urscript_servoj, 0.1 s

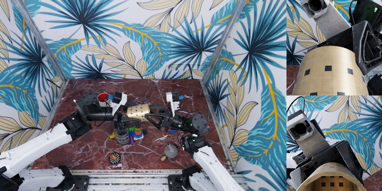R joints 19 47 34 36 -55 52, 197 -92 387, 23 95 21, 83 -8 -55, 65. L joints -45 71 61 6 42 -1, 195 -50 380, 5 -100 -5, -100 -5 7, 65. Camera -109 -65 883, 62 -1 -78, 0 -100 1
servoj([0.3358, 0.8286, 0.5884, 0.6297, -0.9685, 0.9060]) # right
rq_move(79) # right
servoj([-0.7873, 1.2400, 1.0632, 0.1084, 0.7251, -0.0118]) # left
rq_move(79) # left

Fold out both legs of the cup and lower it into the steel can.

servoj([0.3395, 0.8224, 0.5908, 0.6210, -0.9716, 0.9085]) # right
rq_move(116) # right
rq_move(109) # left
